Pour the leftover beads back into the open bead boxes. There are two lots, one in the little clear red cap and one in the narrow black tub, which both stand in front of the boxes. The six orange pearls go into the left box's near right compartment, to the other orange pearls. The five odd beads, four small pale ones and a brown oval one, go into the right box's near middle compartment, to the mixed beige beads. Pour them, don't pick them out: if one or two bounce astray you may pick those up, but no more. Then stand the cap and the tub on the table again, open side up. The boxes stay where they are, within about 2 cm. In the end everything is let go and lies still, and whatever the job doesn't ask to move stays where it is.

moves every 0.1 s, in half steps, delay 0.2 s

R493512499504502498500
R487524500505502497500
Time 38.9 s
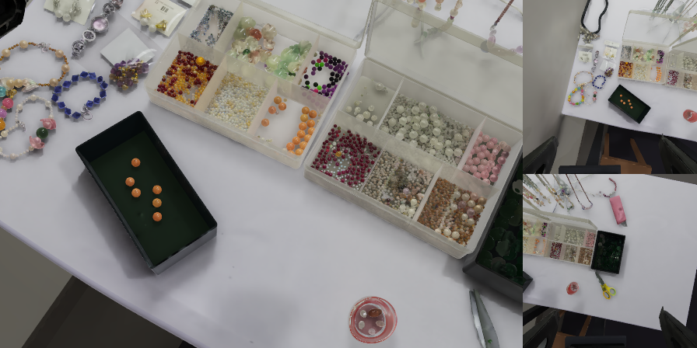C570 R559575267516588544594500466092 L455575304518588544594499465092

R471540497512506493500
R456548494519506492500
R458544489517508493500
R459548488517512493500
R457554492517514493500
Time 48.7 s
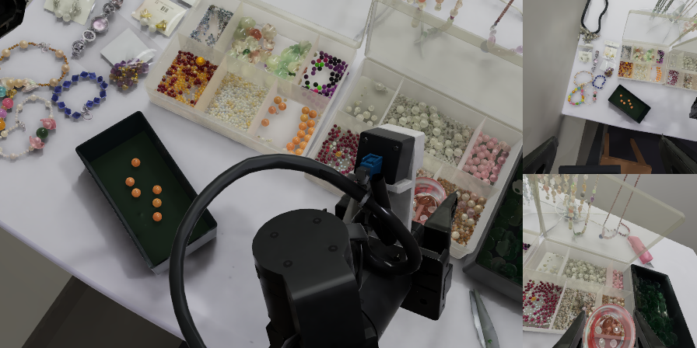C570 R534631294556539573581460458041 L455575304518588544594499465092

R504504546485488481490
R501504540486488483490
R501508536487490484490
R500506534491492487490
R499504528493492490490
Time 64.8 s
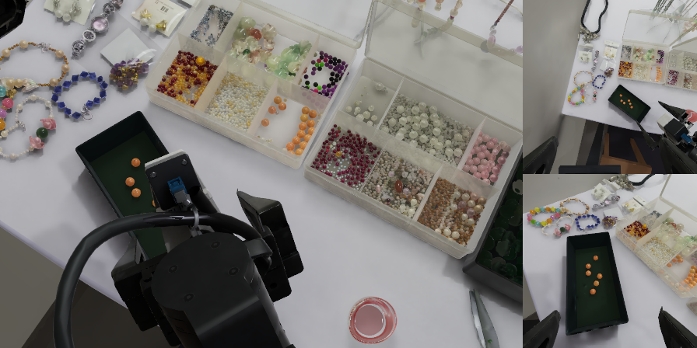C570 R483636289469561573592498540091 L455575304518588544594499465092

R467496518503476505500
R467498518502474504500
R466496516504476503500
R468490517505480504500
R471486513505484504500
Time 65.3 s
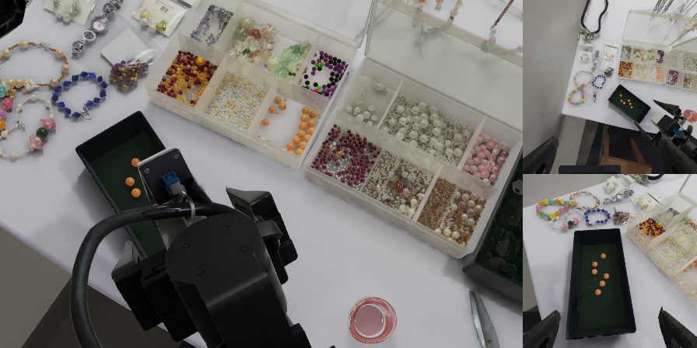C570 R481639290463562569588499548091 L455575304518588544594499465092

R474484514506488503500
R476482515506490503500
R476484515506490503500
R476484515506490503500
R481488510505492504500
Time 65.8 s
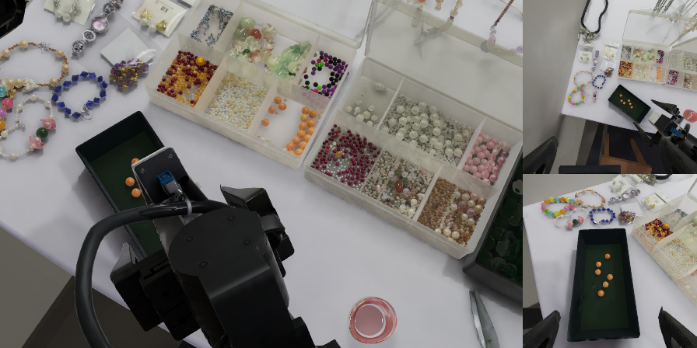C570 R480639290460562567586500551091 L455575304518588544594499465092

R488494504502494504500
R494498501
R496498502
hold
hold
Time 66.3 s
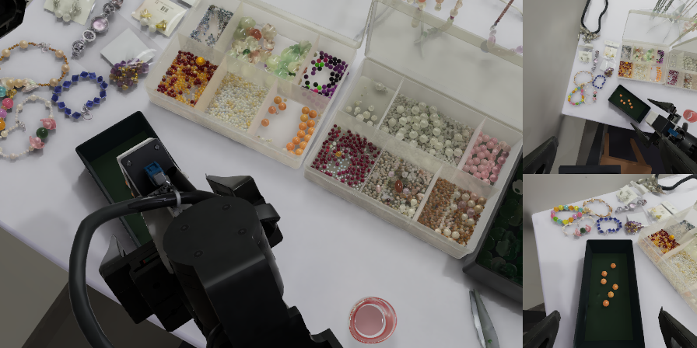C570 R478638292456560567584500555091 L455575304518588544594499465092

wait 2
R493516495499498498500
R484532488496496497500
R484550488495496496500
R488554491495496496500
R492554489494498497500
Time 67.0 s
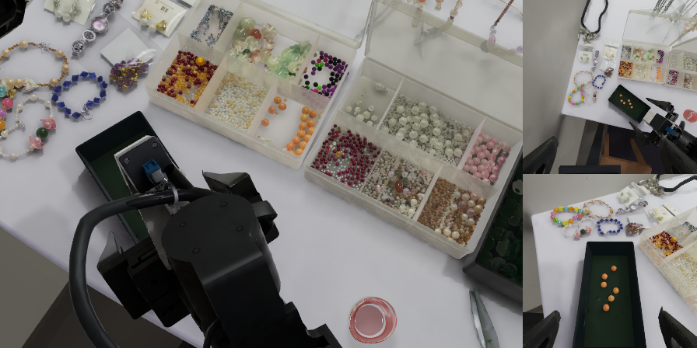C570 R476639293455559567583500555091 L455575304518588544594499465092

R494542485494498497500
R492536486
R492530489
R492530489
R496518493499500498500
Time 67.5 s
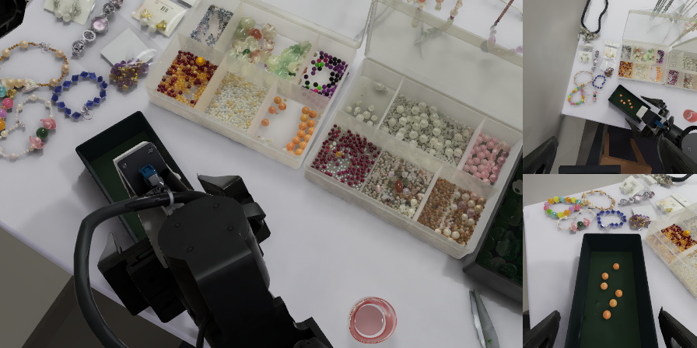C570 R475646294455560567583500556091 L455575304518588544594499465092

R501506497
R506502499500504500500
R507502501
R506504499
R506504499
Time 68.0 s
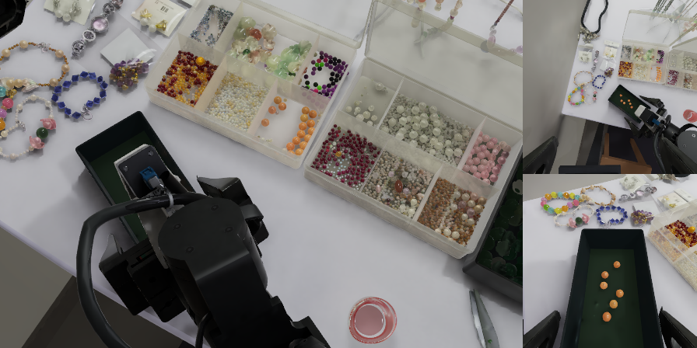C570 R475648295455560567583501555091 L455575304518588544594499465092

R506504499
R504504498
R504504498
R504504498
R504504498
R504504498
R504504498
R504504498
R504502498
R503504496
R504504498
R504502498
R501502497
R501502497
R501502497
R501502497
hold
R501502497
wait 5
R501502497500500500470
R501502497500500500470
R501502497500500500487
R499500498500500500491
R499500498500500500491
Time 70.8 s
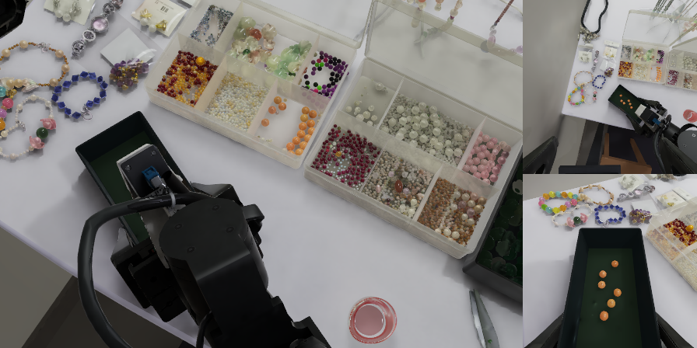C570 R475648295456560567583501555071 L455575304518588544594499465092

R499500498500500500491
R500500500
R502500499
R499500498
R500500500
R502482504503500501490
R505462509505502502490
R513436511509500491490
R520410516513498482490
R527394529521494471490
R527384545528490464490
R530386552532488458490
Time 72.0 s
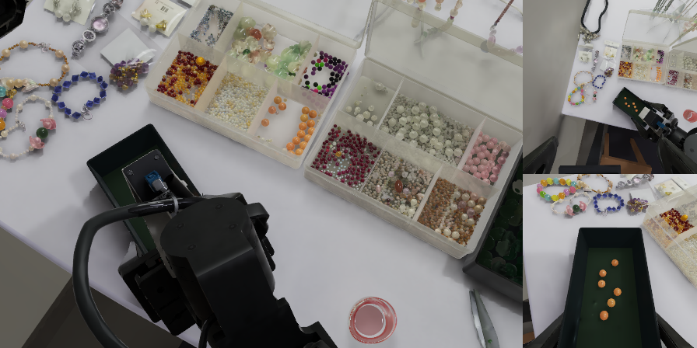C570 R479645291461567563583497555071 L455575304518588544594499465092

R534392550531488456490
R540398549531486452490
R545400549531486452490
R548404547530486450490
R552406545530486450490
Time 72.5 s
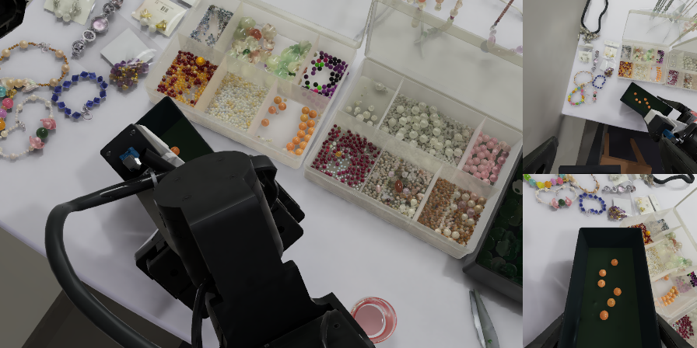C570 R487634294476572565574471560071 L455575304518588544594499465092

R553410544527486449490
R556414545527486449490
R559426538524486448490
R562438530521486446490
R563448528518486445490
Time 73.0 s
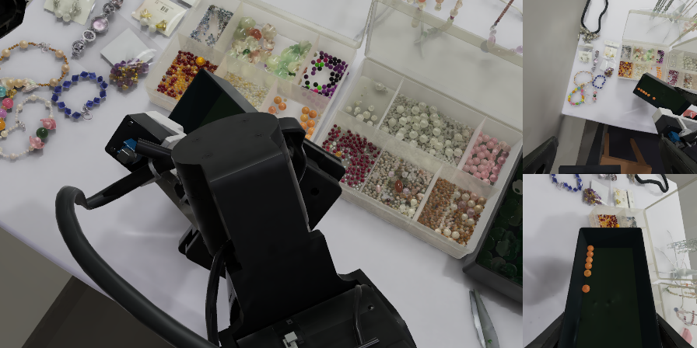C570 R498626297493572569555445563071 L455575304518588544594499465092

R563452528518486445490
R563464528515484444490
R560480527512484441490
R558490519509484441490
R556496515506486444490
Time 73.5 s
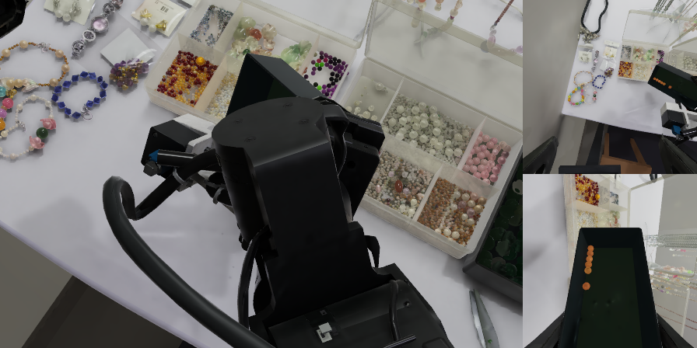C570 R510622301510566574529427562071 L455575304518588544594499465092

R541498509502490458490
R534502509502492462490
R529500512504492466490
R526502511503494471490
R522502506500496475490
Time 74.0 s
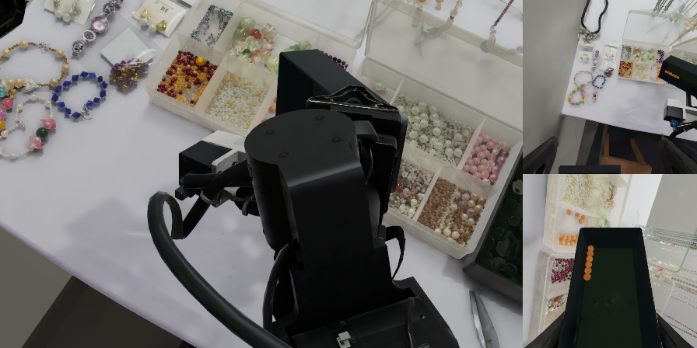C570 R518623303521558579504419559071 L455575304518588544594499465092

R509482513505496484490
R500466521509496491490
R497466520509498495490
R497468520508498498490
R497468520508500498490
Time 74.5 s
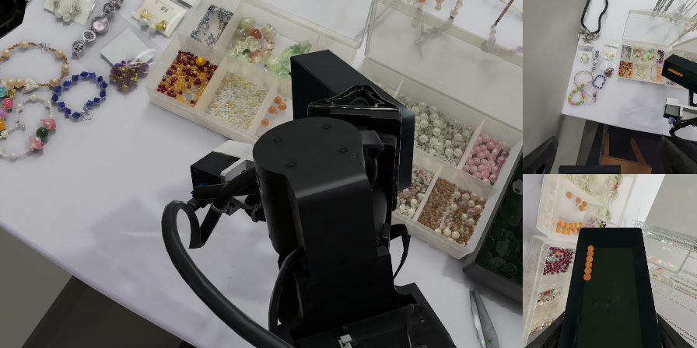C570 R520623304525556579493419559071 L455575304518588544594499465092

R497468520508500498490
R497468520508500498490
R497468520509498500490
R496472518509498500490
R498480513
R499488507
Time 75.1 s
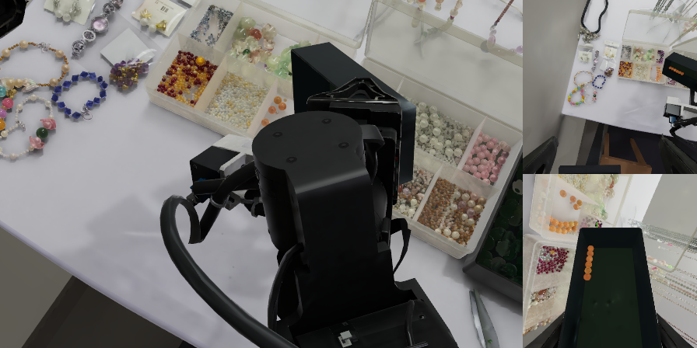C570 R520622305525554580493418557071 L455575304518588544594499465092

R500494504
R499496503
hold
hold
hold
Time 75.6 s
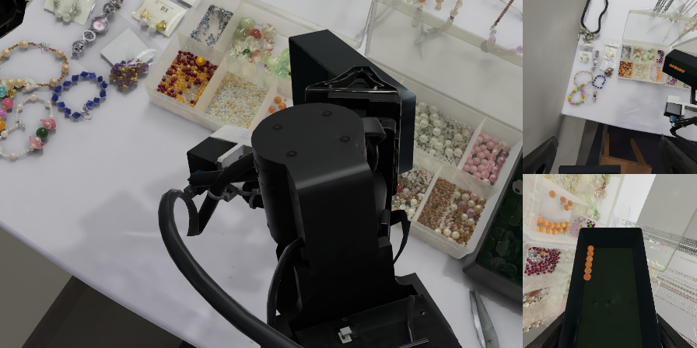C570 R519620306524552582492417555071 L455575304518588544594499465092

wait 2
R493514492495500496490
R488528486493498490490
R485530485495500482490
R480528484497500474490
R481528478497502470490
R488532474495506466490
R494536472495506466490
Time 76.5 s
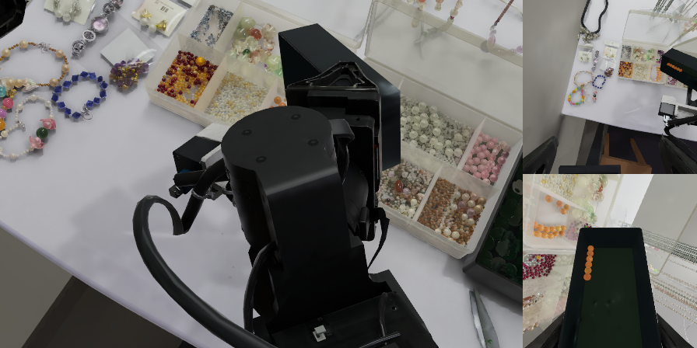C570 R516619307527548583487416553071 L455575304518588544594499465092

R498536471495506466490
R500534470494506467490
R498532471494506467490
R496532472495506469490
R496532472495506469490
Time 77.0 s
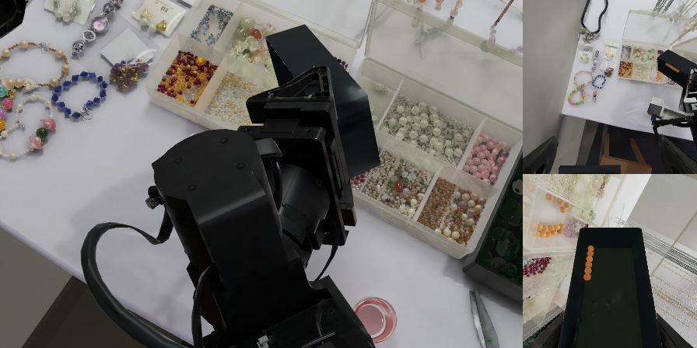C570 R513620307536540584474417550071 L455575304518588544594499465092

R497532470494506467490
R497530470494506467490
R497530470494506467490
R498532471494506467490
R497532470494506467490
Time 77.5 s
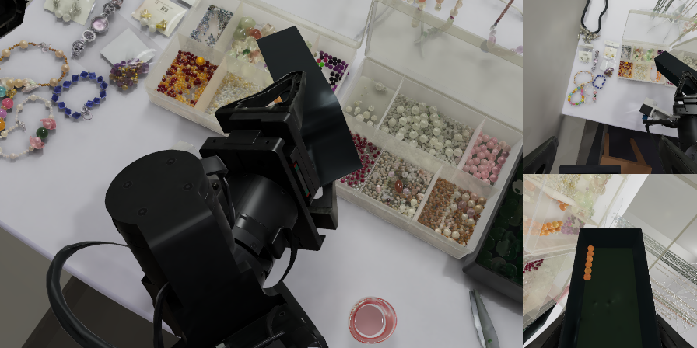C570 R510621306543531585464420548071 L455575304518588544594499465092

R497532470493506465490
R497530470493506465490
R497532470492506464490
R500530470491504466490
R503532471487504468490
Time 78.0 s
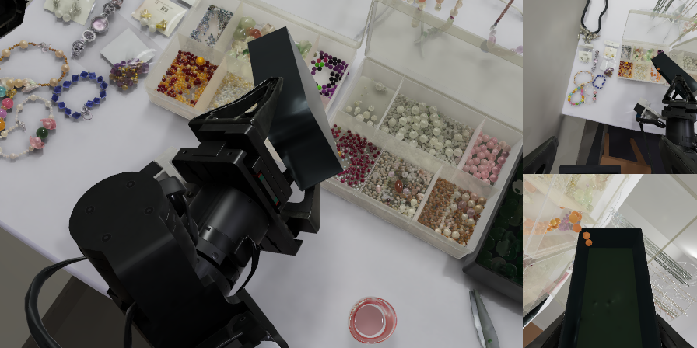C570 R506621306549522584455423546071 L455575304518588544594499465092

R508520477490506478490
R510508485495506487490
R508504489497504490490
R505508488496502493490
R505512488493502492490
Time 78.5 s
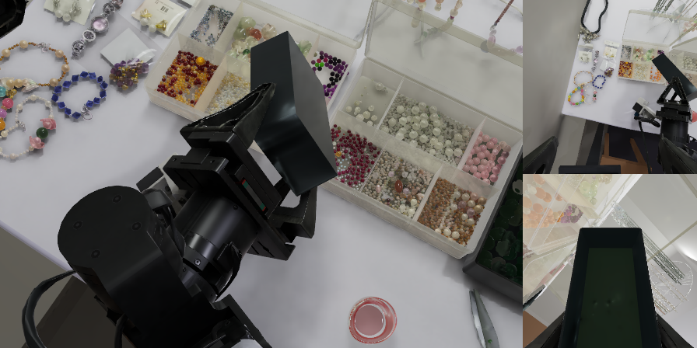C570 R506622305553516583449428547071 L455575304518588544594499465092

R505512488494502494490
R505512488494502494490
R505512488494502494490
R503512489494500494490
R501510490495500496490
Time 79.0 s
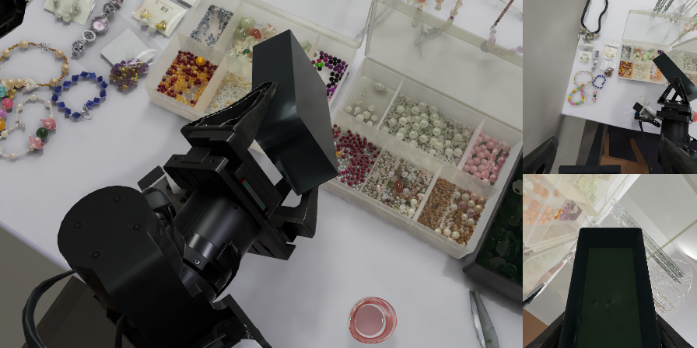C570 R506621305554516583448429547071 L455575304518588544594499465092

R500512491
R501510493
R500508496
R501506497
R499504498
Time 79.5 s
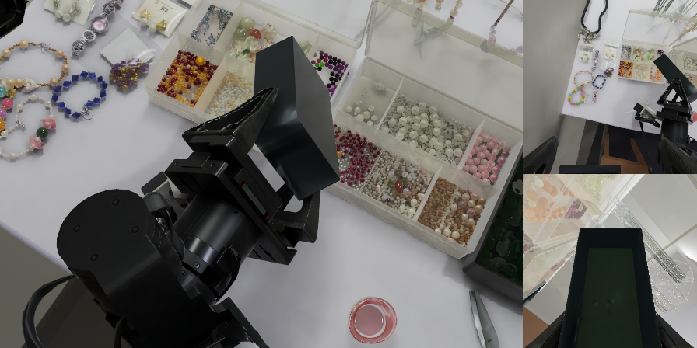C570 R507622304555516582447430549071 L455575304518588544594499465092

hold
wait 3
R506488503503500505490
R512476509506502511490
R517470511504500520490
R521458514506498533490
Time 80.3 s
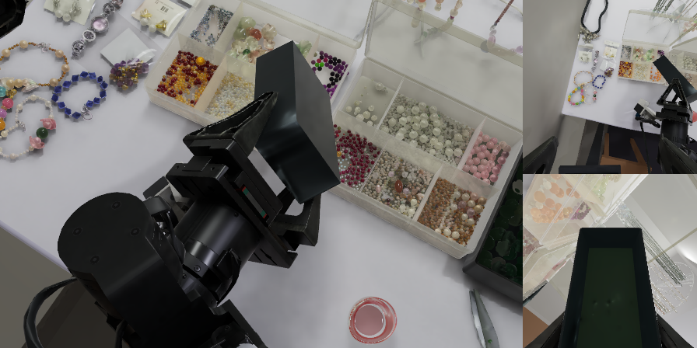C570 R507623304555517582446432550071 L455575304518588544594499465092

R528442519511496549490
R529436525512494560490
R527438529513492566490
R523440533513492570490
R517444536511490571490
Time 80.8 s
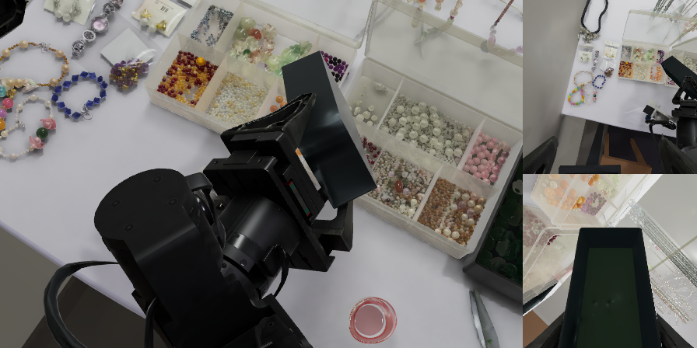C570 R514621302552531580456430556071 L455575304518588544594499465092

R515446535511488571490
R505446534511488571490
R494444531510488569490
R458444523510490569490
R427442517510492569490
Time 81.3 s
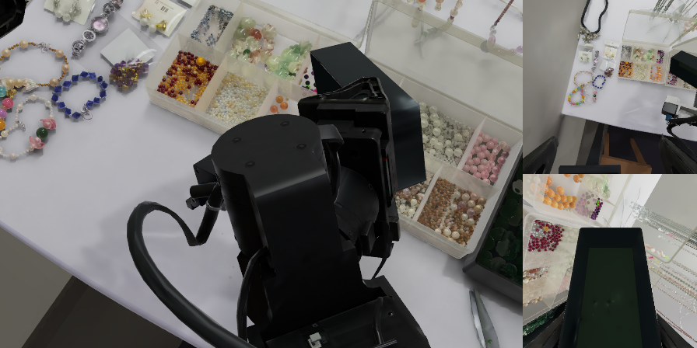C570 R522619303537551578483421559071 L455575304518588544594499465092

R416454513508500569490
R420466512505506568490
R421474509503510569490
R423480505502512567490
R423500496498512567490
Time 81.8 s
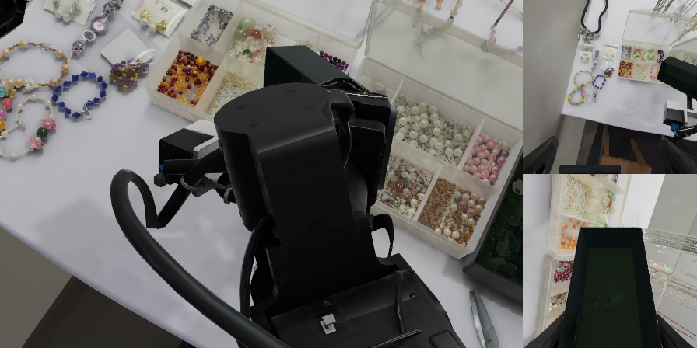C570 R513619302518564575511423563071 L455575304518588544594499465092

R427516487492512566490
R446510493494510549490
R444516489494510549490
R439520488492510552490
R432530484490510558490
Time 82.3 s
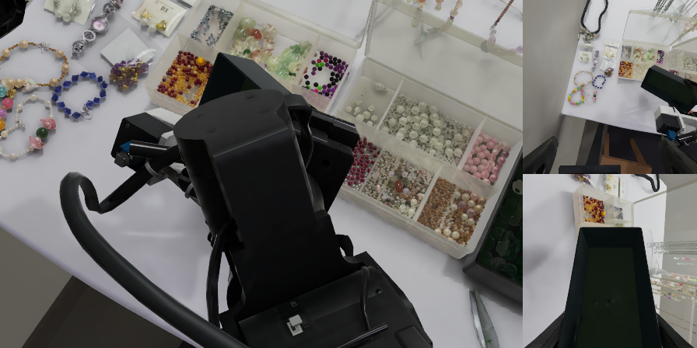C570 R502622300503570571539434564071 L455575304518588544594499465092

R428532484490510562490
R429536482489512563490
R428538480489512563490
R432542480486512562490
R435544481486510562490
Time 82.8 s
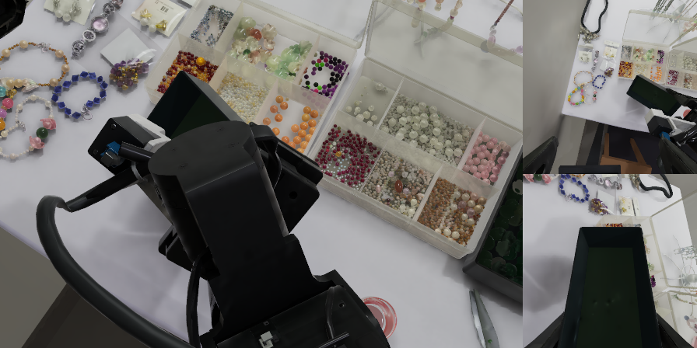C570 R491630297486571569562452562071 L455575304518588544594499465092

R439548480484510563490
R440550478483510561490
R449554477482508555490
R457552480485506547490
R466544484486504537490
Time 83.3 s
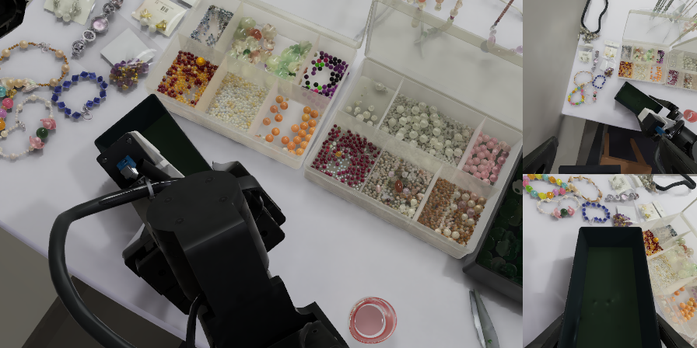C570 R481641295468566568579479557071 L455575304518588544594499465092

R473532487488502529490
R478522489493498520490
R484526488493496513490
R488524486493496508490
R492512493495496507490
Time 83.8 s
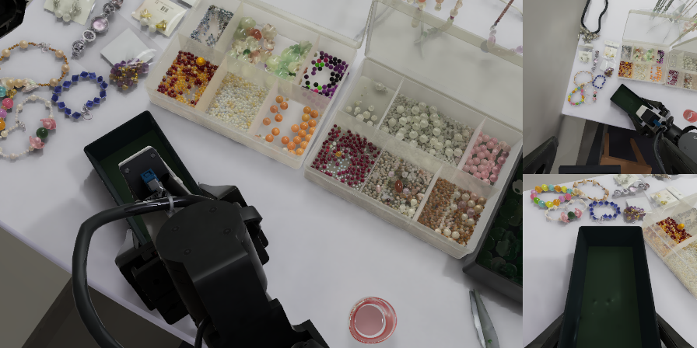C570 R477648294460561568584496554071 L455575304518588544594499465092

R496500502497498506490
R496500500496496505490
R496500500497496504490
R496500500497496504490
R496500500497496504490
R496500500497496504490
R496500500497496504490
R495500498497496504490
R493500499
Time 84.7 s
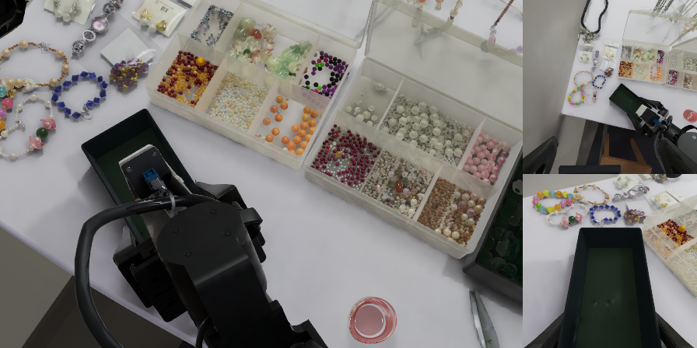C570 R476648295458560569585498553071 L455575304518588544594499465092

R496500500
hold
hold
hold
R500500504
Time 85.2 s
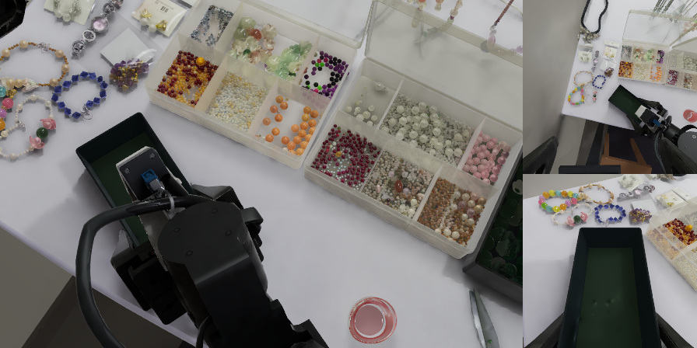C570 R475648294456560567583500555071 L455575304518588544594499465092

R502498504
R502500504
R502496504502502499521
R501492506503502501521
R501486506504502503513
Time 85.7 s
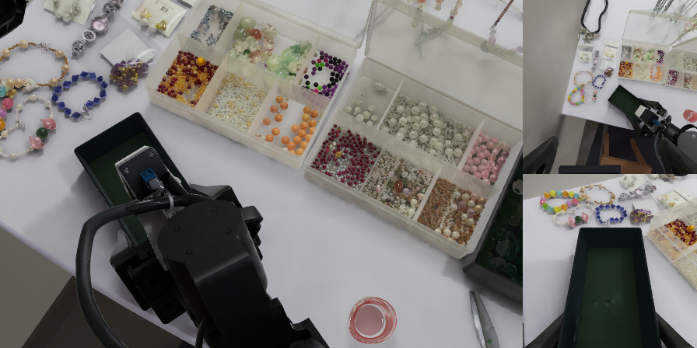C570 R475648294456560566583500555075 L455575304518588544594499465092

R500476509506502503500
R499470512506502503500
R501460515509502504500
R504436516512504505500
R506414515513504507500
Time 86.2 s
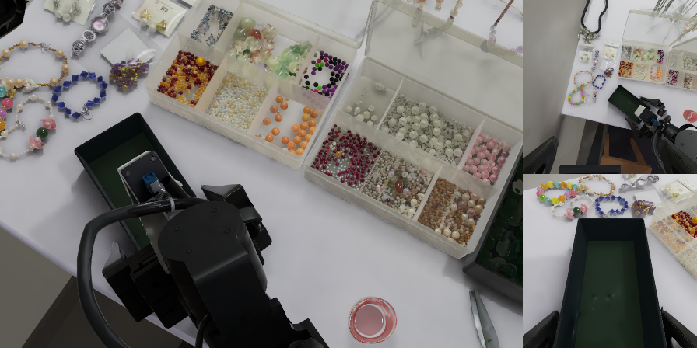C570 R476650293457563565583501555091 L455575304518588544594499465092

R509386509515502506500
R514372501515502506500
R528366496515500508500
R540366494515498508500
R536388499517498507500
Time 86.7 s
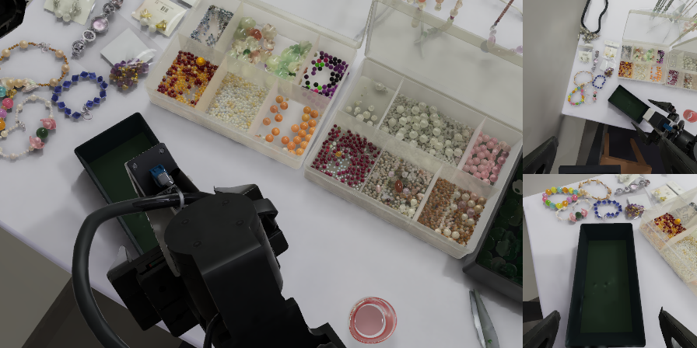C570 R480640290459566563584501554091 L455575304518588544594499465092

R522406504519496506500
R508434507516494505500
R502452508514496504500
R497458511514496504500
R497460511514498504500
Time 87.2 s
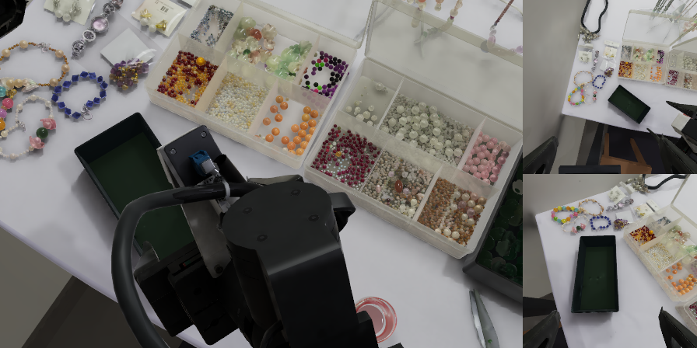C570 R487628287458565564584502553091 L455575304518588544594499465092

R497460511514498504500
R497460511514500504500
R497466511513500502500
R498478508507500501500
R500490504
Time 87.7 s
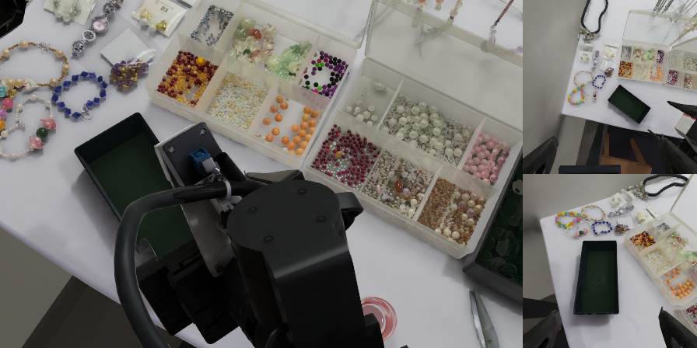C570 R486625288456562565584502555091 L455575304518588544594499465092

R499494503
hold
hold
hold
hold
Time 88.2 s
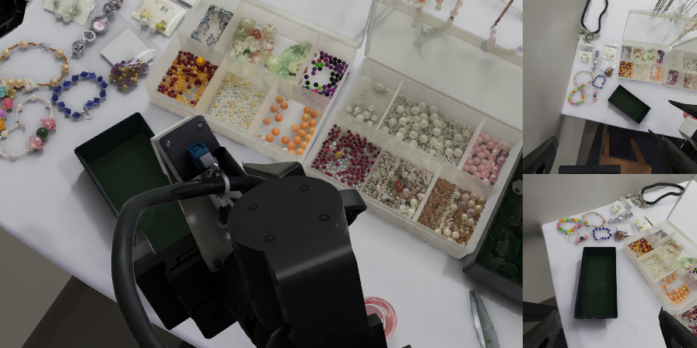C570 R486623289456560566584501555091 L455575304518588544594499465092

hold
hold
hold
hold
hold
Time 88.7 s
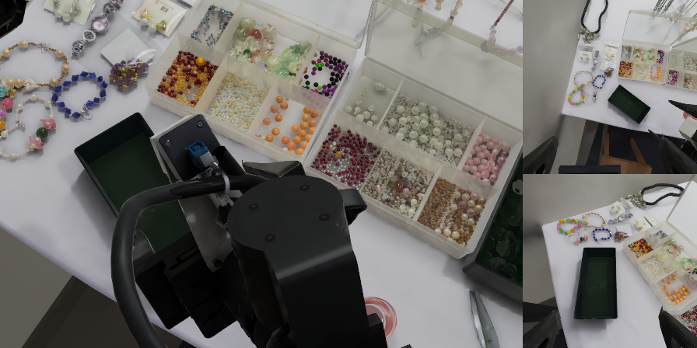C570 R486623289456560567584501555091 L455575304518588544594499465092

hold
hold
hold
hold
hold
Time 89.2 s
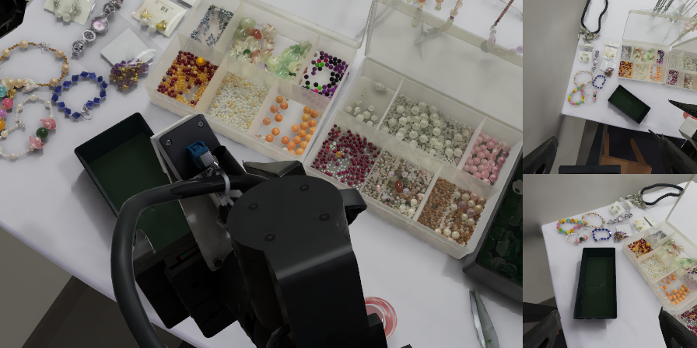C570 R486623289456560567584501555091 L455575304518588544594499465092

done
